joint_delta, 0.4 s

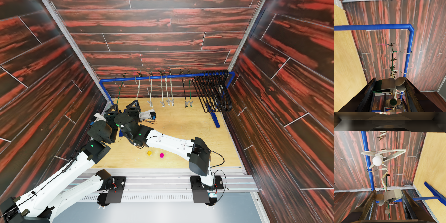R joints 66 113 102 6 67 95, 347 108 359, 100 -1 -4, -4 0 -100, 54. L joints -31 53 42 13 -35 -88, 329 220 350, 100 7 3, -3 -2 100, 54. Camera -47 -63 796, 62 0 -79, -1 -100 0

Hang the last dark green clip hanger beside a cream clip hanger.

R500500500500500500493 L511487530443515501489
